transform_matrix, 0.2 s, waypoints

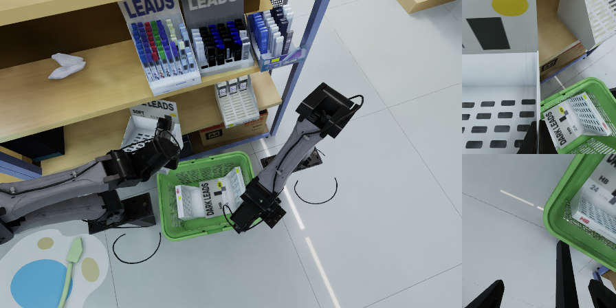R -128 -155 341, -8 -15 -99, 89 43 -14, 91. L 135 74 441, 56 -41 -72, -54 -84 5, 3. Camera -207 -16 1168, 34 -10 -94, -30 -96 0
right matrix: -0.444 0.892 -0.081 -0.128 0.891 0.430 -0.146 -0.155 -0.095 -0.136 -0.986 0.341; gripper: 0.091
left matrix: 0.622 -0.543 0.564 0.135 -0.362 -0.838 -0.407 0.074 0.694 0.049 -0.718 0.441; gripper: 0.003

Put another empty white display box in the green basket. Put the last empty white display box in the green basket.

right matrix: -0.505 0.859 -0.090 -0.134 0.863 0.499 -0.083 -0.161 -0.027 -0.119 -0.993 0.362; gripper: 0.092
left matrix: 0.638 -0.537 0.552 0.113 -0.447 -0.842 -0.303 0.087 0.627 -0.053 -0.777 0.425; gripper: 0.002
